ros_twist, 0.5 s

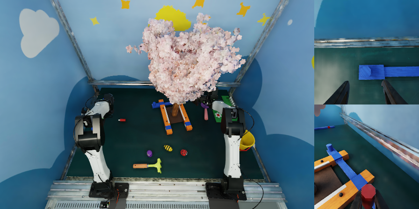R 607 -178 87, 48 83 -28, 86 -50 0, 17. L 372 467 84, 0 71 -71, 100 1 1, 46. Camera -126 62 870, 64 0 -77, 1 -100 1

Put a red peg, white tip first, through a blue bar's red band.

right_twist: {linear: {x: 0.010, y: 0.016, z: -0.050}, angular: {x: 0.01, y: -0.01, z: -0.01}}
right_gripper: {position: 0.000}
left_twist: {linear: {x: 0.000, y: 0.000, z: 0.000}, angular: {x: 0.00, y: 0.00, z: 0.00}}
left_gripper: {position: 0.047}
